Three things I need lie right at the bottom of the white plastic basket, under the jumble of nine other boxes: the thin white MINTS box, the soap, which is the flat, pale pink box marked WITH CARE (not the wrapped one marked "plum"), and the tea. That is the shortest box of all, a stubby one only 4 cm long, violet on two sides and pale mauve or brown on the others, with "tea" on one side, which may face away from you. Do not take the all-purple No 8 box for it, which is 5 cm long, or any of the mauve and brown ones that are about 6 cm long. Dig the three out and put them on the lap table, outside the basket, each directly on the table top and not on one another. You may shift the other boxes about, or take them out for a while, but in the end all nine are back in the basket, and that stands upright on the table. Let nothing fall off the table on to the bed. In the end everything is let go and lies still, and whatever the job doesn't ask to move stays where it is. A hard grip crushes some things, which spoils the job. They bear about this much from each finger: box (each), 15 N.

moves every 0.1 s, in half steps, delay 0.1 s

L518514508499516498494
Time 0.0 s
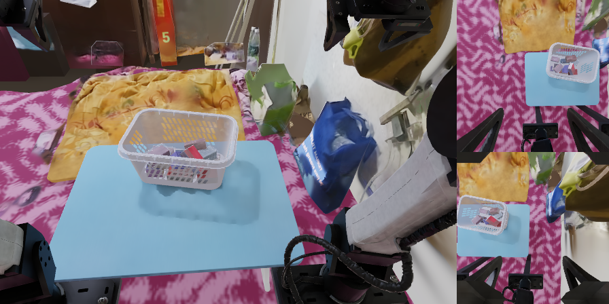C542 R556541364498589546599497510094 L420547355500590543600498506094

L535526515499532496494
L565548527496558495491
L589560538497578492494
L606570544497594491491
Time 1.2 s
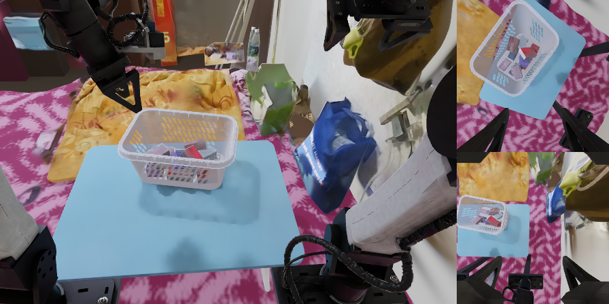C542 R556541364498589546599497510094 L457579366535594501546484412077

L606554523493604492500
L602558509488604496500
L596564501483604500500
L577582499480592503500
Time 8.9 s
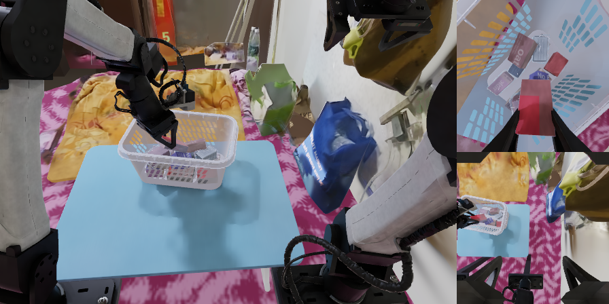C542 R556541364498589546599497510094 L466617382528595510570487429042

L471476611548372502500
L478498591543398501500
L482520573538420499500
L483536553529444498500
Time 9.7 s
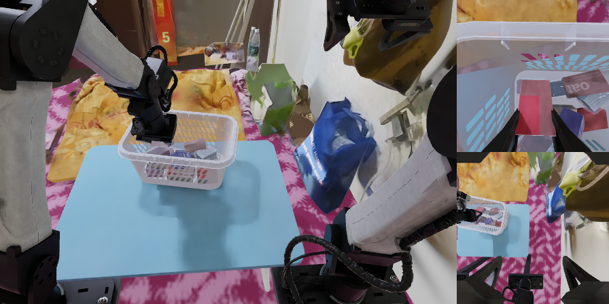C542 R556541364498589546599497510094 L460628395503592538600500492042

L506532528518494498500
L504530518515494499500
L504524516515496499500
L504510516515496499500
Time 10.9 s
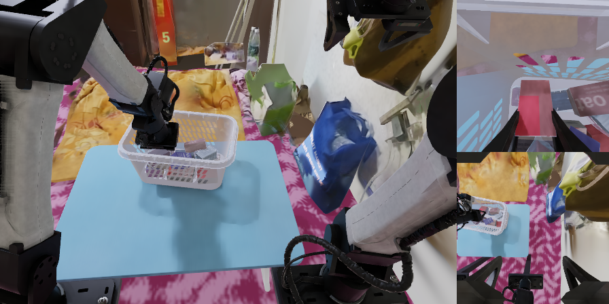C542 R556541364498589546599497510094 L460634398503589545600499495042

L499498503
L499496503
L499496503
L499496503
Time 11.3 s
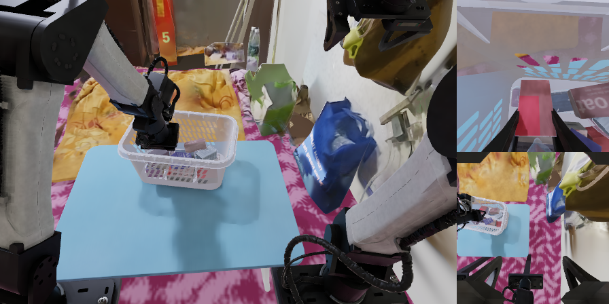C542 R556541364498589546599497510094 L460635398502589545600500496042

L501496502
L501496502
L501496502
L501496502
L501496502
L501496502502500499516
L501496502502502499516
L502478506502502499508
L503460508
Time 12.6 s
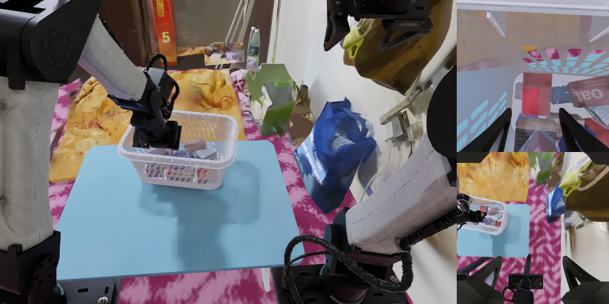C542 R556541364498589546599497510093 L459629396501590543600500496072

R421556534490478514490 L462322461504498499511
R396572547488472519493 L442332434497498499508
R374582557486468526492 L421342412494496500511
R366582560488468530500 L416348399493498498507
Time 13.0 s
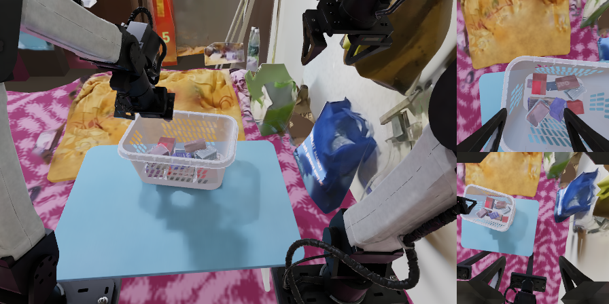C542 R545550368489592538597502523082 L454603392501588548600500499086

R363582561488470532500 L419352389490500497506
R359580558486470533500 L424356385489502498500
R355578558486468533500 L427352388490504495500
R354580554484468532500 L430352385492506495500
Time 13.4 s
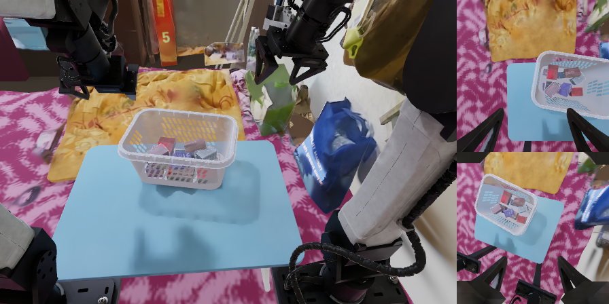C542 R525566377473593524591516539079 L439581379497588547600501506093

R355578551482468532500 L433356382492506495500
R355572551482468532500 L438360378489508493500
R354566556485470533500 L452378388489510493500
R354566554484468532500 L466398397489512493500
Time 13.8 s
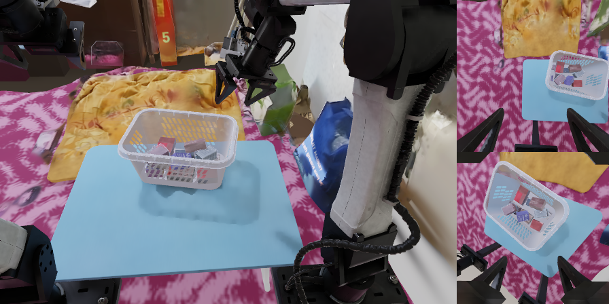C542 R505583385461592506581531549079 L423558366494588547599501511093

R368584536487474528500 L496440420490514491500
R384602520489478523500 L516468445492516490500
R422596490494486517500 L525488465495514491500
R447584477497492516500 L521484477500512494500
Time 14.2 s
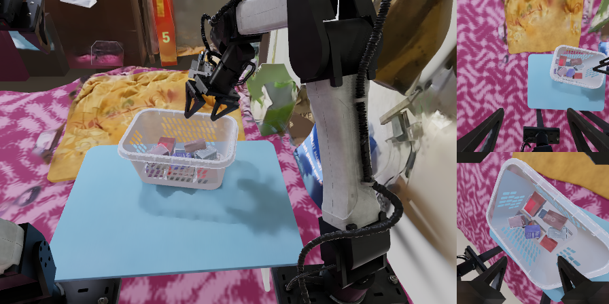C542 R487600391454588494572541555079 L418549357496590543600500510093

R469550479499496513500 L517482483502510495500
R478522491498498511500 L516480486504508494500
R478498504500498513500 L513480489505506496500
R480496499497498510500 L508482493506504498500
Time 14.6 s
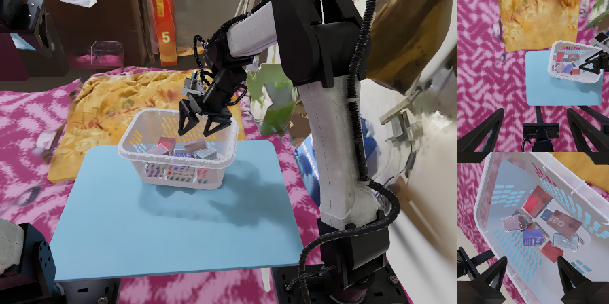C542 R484609388452587493570543557079 L420549356499591541600498506093

R485498493496498508500 L504486494
R486498492494500507500 L501494497
R488500492496500506500
R491502493
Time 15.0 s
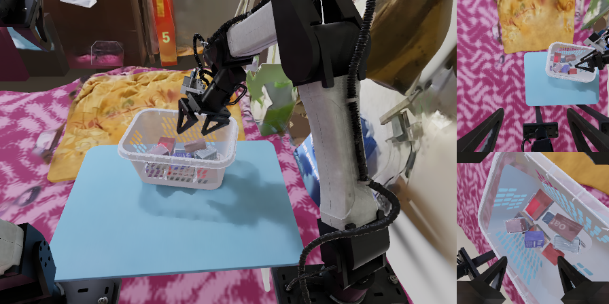C542 R483609389450586494569544557079 L421547355500590543600497505093

R494502496
R499504496
R501506497
R504506499
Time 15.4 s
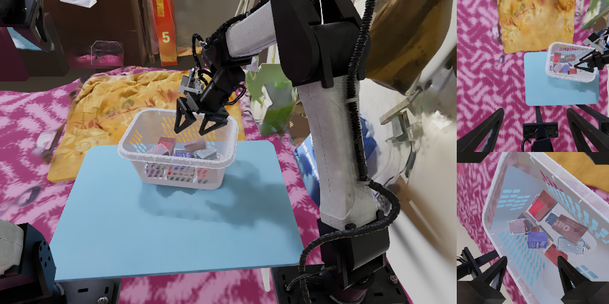C542 R482608388448585493568546557079 L421547355500590543600497505093

R504506499
R504504499
R502504499
R502504499
R502502499
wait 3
R486522490499498496500
R470544483499498492500
R465568479499498492500
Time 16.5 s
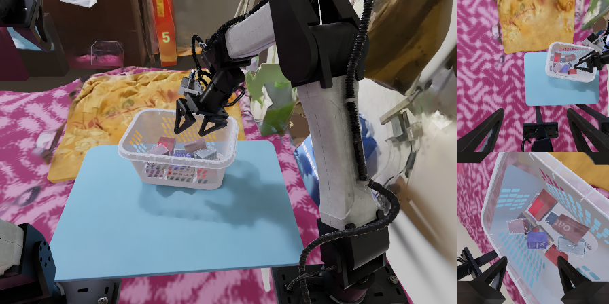C542 R481610388448585492568546557079 L421547355500590543600497505093

R470584481501500491500
R485572493504502494500
R493558505508504497500
R493538511510504498500
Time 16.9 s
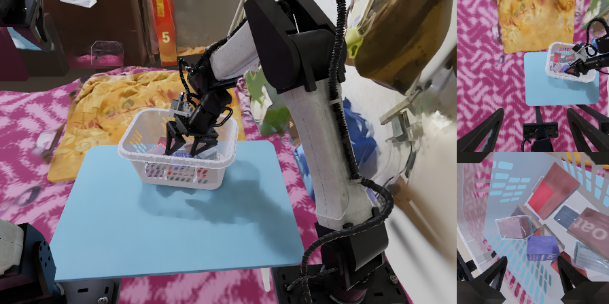C542 R476622382452586487568547556079 L421547355500590543600497505093

R492528512510504498500
R493524509508502499500
R496524506506502498500
R500524504505502496500
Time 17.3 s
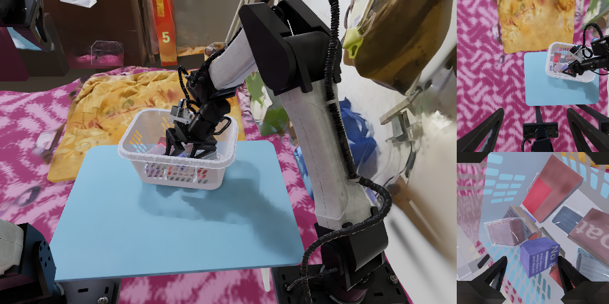C542 R475627382451586489568546557079 L421547355500590543600497505093

R499522503505502496500
R502514506505500496495
R503508509506500498495
R504504511506500498495
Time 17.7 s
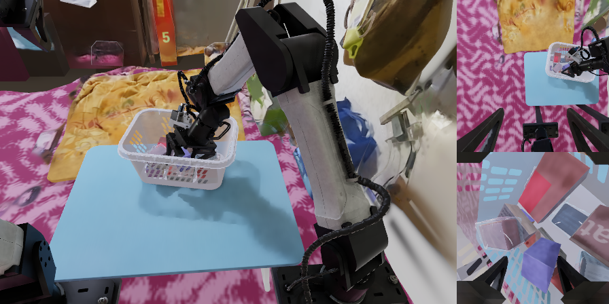C542 R475629381451586489569546556076 L421547355500590543600497505093

R504502511506502498495
R505502509505502496495
R505504509505502496495
R505502509505500496495
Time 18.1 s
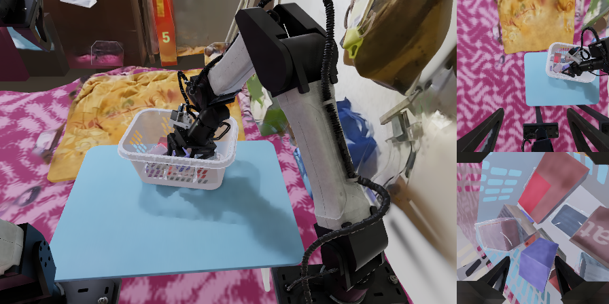C542 R475629381451586490569546557069 L421547355500590544600498505093

R505502507503500497495
R505500507503500497495
R502500506502500499495
R501500504502500499495
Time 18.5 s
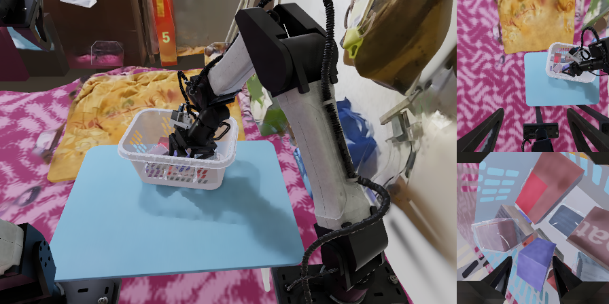C542 R475630382452587491569544557062 L421547355500590544600498505093

R499498503500500500495
R498498501500500500495
R499498503501500502495
R498498501501500502495
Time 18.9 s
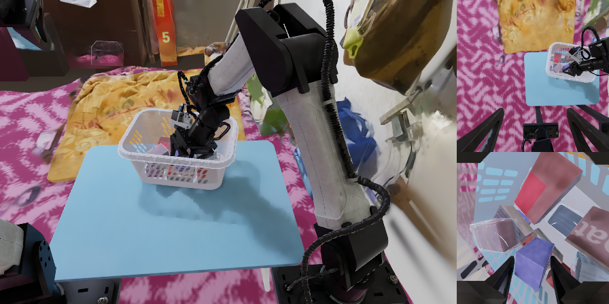C542 R476630382452587491570544557055 L421547355500590543600498505093

R498498501501500502495
hold
hold
hold
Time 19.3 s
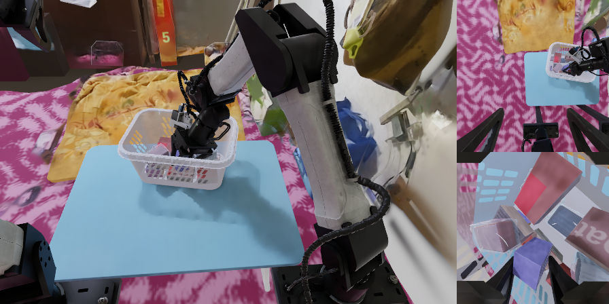C542 R475630382452587492569544557050 L421547355500590543600498505093

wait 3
R501500497498500501495
R501500497498500501495
hold
hold
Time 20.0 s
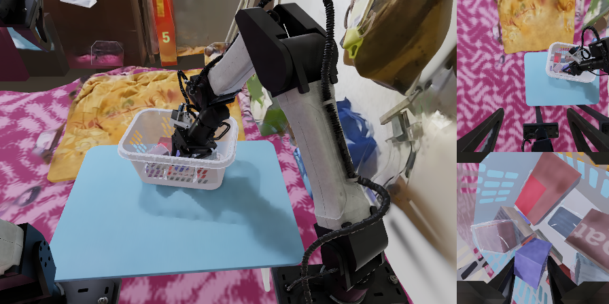C542 R475630382452587492569544557046 L421547355500590543600498505093

R500490500
R500482504
R500472506
R501462508
R504452511
R507446512
R511436513502502499500
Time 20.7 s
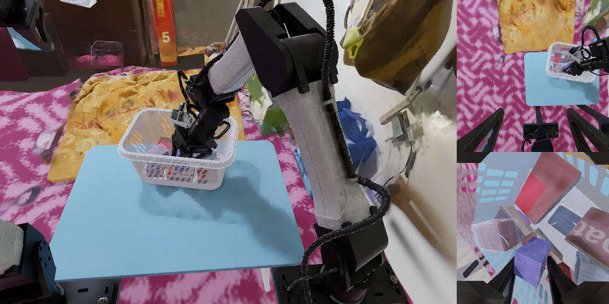C542 R476629382453588491570544556046 L421547355500590543600498505093

R513424512505504496500
R522410509506518483500
R534400511507534468500
R555414499502556442500
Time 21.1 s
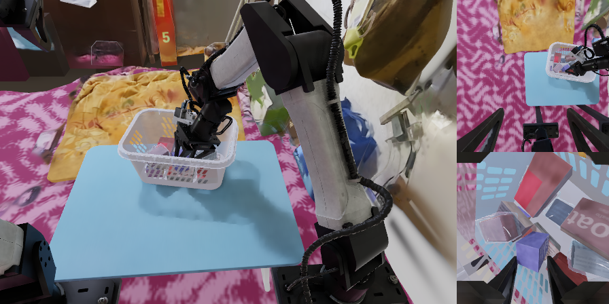C542 R479625381456589491574542553046 L421547355500590543600498505093

R570436483494572421500
R577476467486574416500
R586504462482572417500
R575532477484556433500
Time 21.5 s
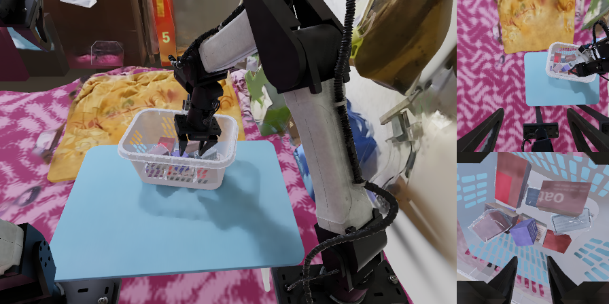C542 R483617378483598496594517528046 L421547355500590543600498505093

R557556492486540450500
R542562497491524465500
R529550498495514476500
R523530500500508483500
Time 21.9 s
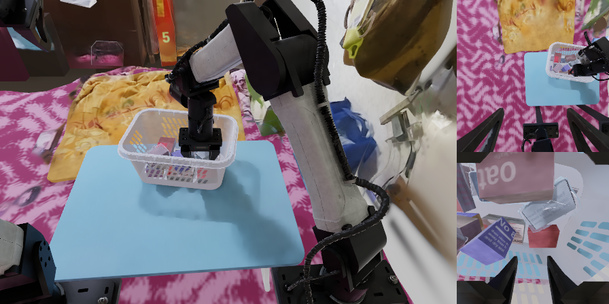C542 R489626375502599490600499510046 L421547355500590543600498505093

R519522499504504488500
R517516500504502488500
R517514500502502489500
R513508501502502489500
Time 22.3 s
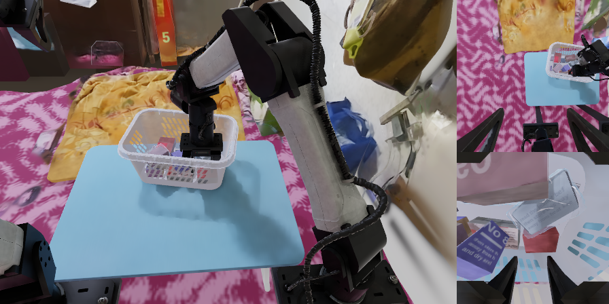C542 R490628375503599489600498508046 L421547355500590543600498505093

R513506501502502489500
R515506501502502489500
R515506501502502489500
R513504500501502491500
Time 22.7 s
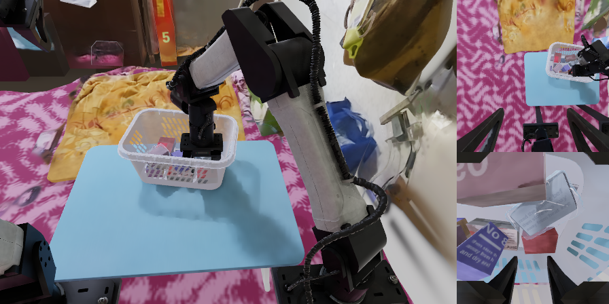C542 R490629375504599490600496508046 L421547355500590543600498505093

R508502499500500494500
R506500498
R503498497
R501496497
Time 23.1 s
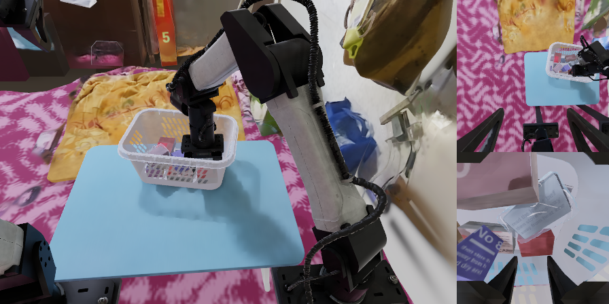C542 R491630375507599491600493507046 L421547355500590543600498505093

R501496497
R501496497
R501496497
hold
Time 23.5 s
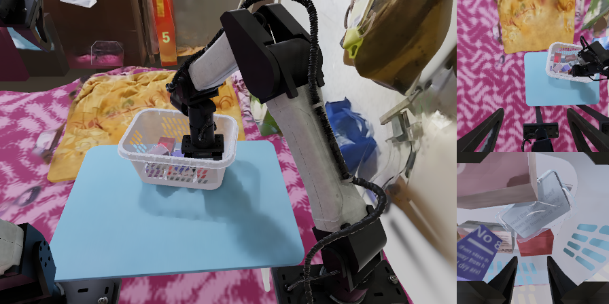C542 R491629375508599491599493507046 L421547355500590543600498505094

hold
hold
hold
hold
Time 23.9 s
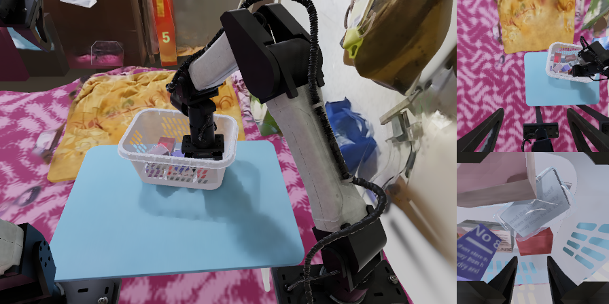C542 R492629375508599490599492507046 L421547355500590543600498505094

hold
R495476504
R494454507
R492414507501498502508
R492384503501496502508
R473358501500472504505
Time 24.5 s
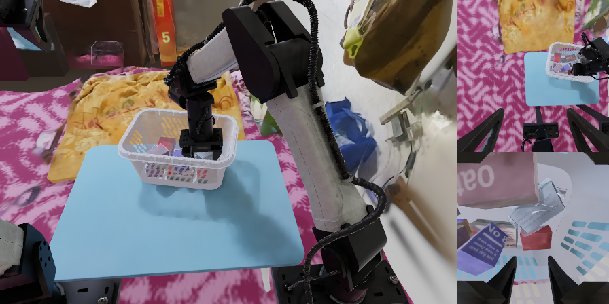C542 R490624376509599489599492507051 L421547355500590543600498505094

R452338503501448508500
R427360504500420511500
R419398494495402508500
R449486483489416500500
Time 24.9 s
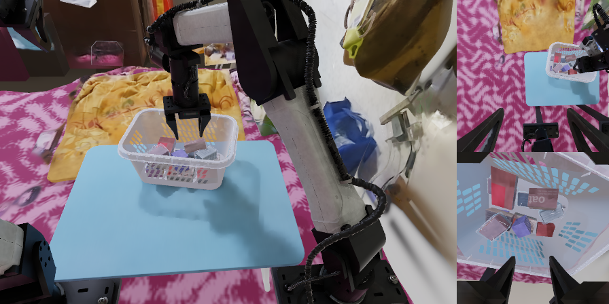C542 R479601382503600497595498530053 L421547355500590543600498505094

R482562475482436492500
R511574472481462488500
R512548487487478494500
R508520493493488498500
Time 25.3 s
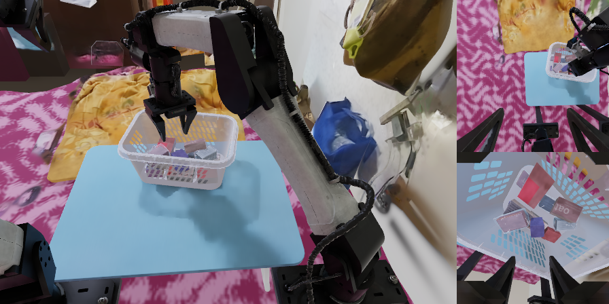C542 R473604381506600494582498557053 L421547355500590543600498505094

R507510495496492500500
R507510495496494500500
R507510495
R507510495
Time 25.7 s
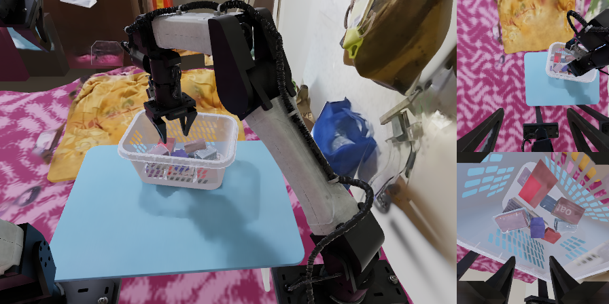C542 R473605381507600494580498560053 L421547355500590543600498505094

R506508498
R502504499
hold
hold
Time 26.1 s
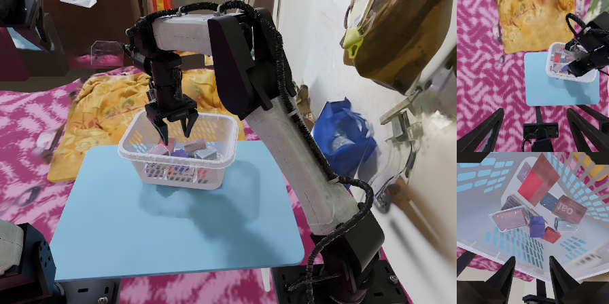C542 R474606381508599493579498561053 L421547355500590543600498505094

hold
hold
hold
R501526515500498500500
R504552528502494499500
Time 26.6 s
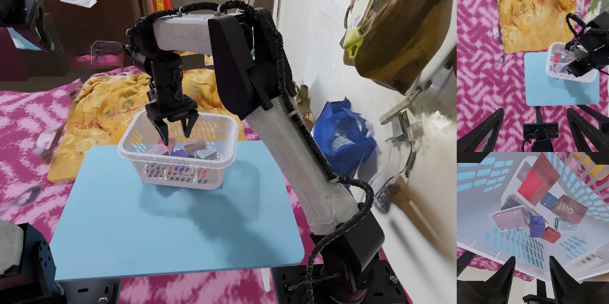C542 R474606381507599492579499561053 L421547355500590543600498505094

R503570526502494499500
R499576522505494502500
R495560515508494504500
R488546515510496505500
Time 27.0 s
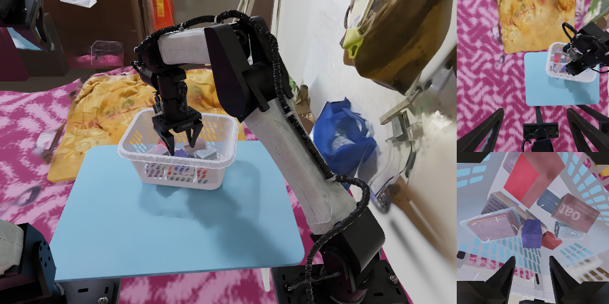C542 R477616381510599488578499562053 L421547355500590543600498505094

R484530519511498507500
R485526516511498507500
R490524512510498505500
R491522510508498505500
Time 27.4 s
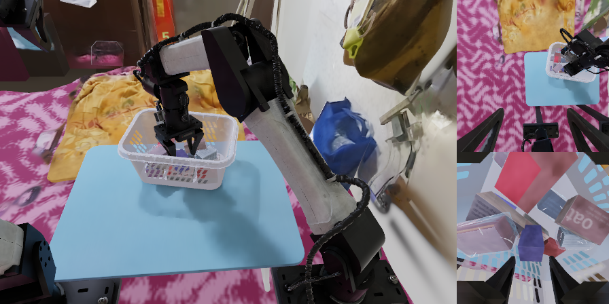C542 R477622381510599489578499563053 L421547355500590543600498505094

R487508511510498505495
R481498513510498505495
R480492516510498505495
R484490514510498505495
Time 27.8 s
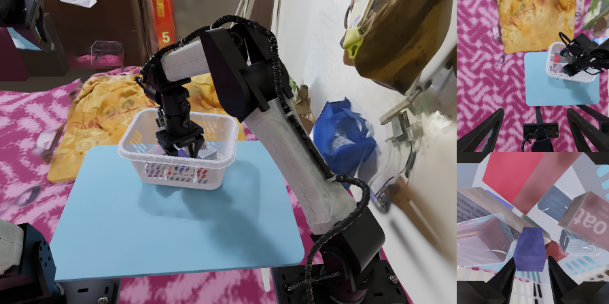C542 R478625381510599489578499563049 L421547355500590543600498505094

R485490516510498505495
R484490514510498505495
R486490514508498505495
R488490513508500504495
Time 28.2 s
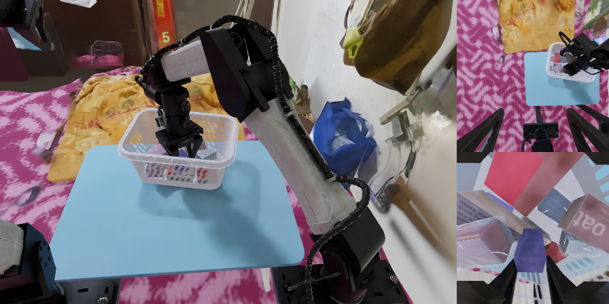C542 R478625381509599490578499563042 L421547355500590543600498505094

R491490510507498502495
R492490507505500502495
R493490505505500502495
R495490504504500500495
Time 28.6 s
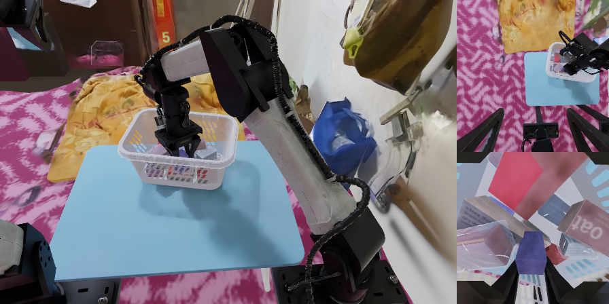C542 R477625382508599491578499563035 L421547355500590543600498505094

R497490503
R499490503
R499490503
R499490503
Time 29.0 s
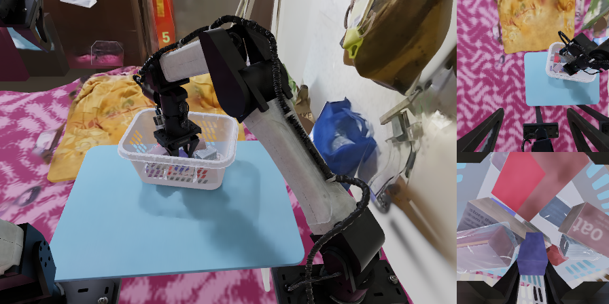C542 R476625382508599492577499563033 L421547355500590543600498505094

R499490503
R499490503
R499490503
R499490503
R499492503
R499492503
R498494501
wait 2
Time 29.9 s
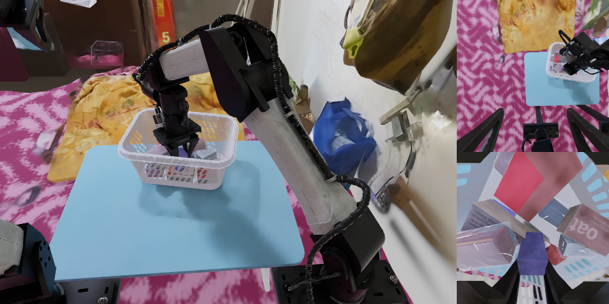C542 R476624382508600493577498563033 L421547355500590543600498505094

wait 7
R502500499498500501495
R502502499498500501495
hold
R500500500498500501509
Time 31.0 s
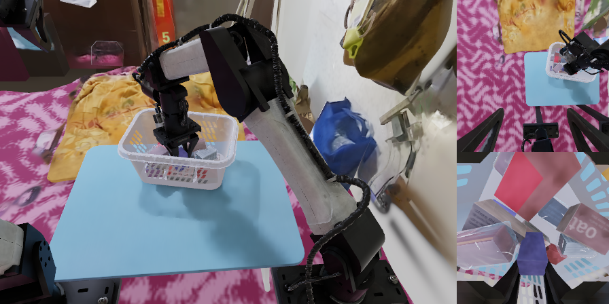C542 R476624382508599493578498563032 L421547355500590543600498505094

R499488503
R496476506
R500468504
R506468500497504499500
